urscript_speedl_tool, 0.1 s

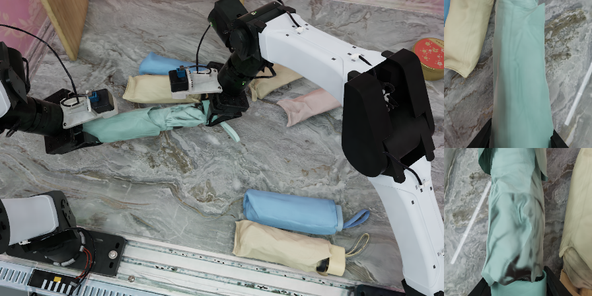R -23 656 438, -46 88 -10, -21 0 98, 50. L -240 638 382, 49 82 29, 23 20 -95, 46. Camera 706, 1 88 47, 100 -1 0

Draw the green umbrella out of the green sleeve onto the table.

speedl(in_tool([-0.076, 0.024, -0.111, 0.06, 0.00, -0.13]), a=5) # right
rq_move(235) # right
speedl(in_tool([-0.075, 0.012, -0.129, 0.08, -0.03, -0.14]), a=5) # left
rq_move(249) # left
